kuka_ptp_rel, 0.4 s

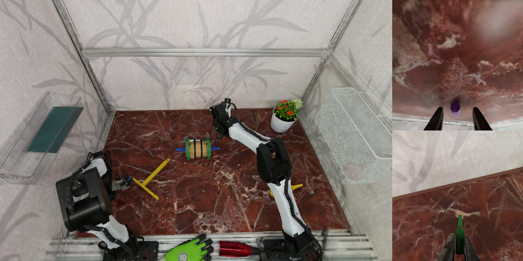R joints 27 139 115 -19 35 28, 597 -103 100, 80 -23 -56, -27 -96 1, 10. L joints 25 95 50 -49 -20 79, 194 452 17, -20 27 -94, -82 -58 1, 35. Camera -124 66 885, 63 -1 -78, -1 -100 1

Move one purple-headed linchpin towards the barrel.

R: PTP_REL {A1 3.14, A2 -6.61, A3 -0.85, A4 -5.62, A5 -0.62, A6 -0.26}
R: GRIP(2.3)
L: PTP_REL {A1 0.09, A2 -0.23, A3 -0.02, A4 -0.16, A5 -0.01, A6 0.10}
L: GRIP(35.0)
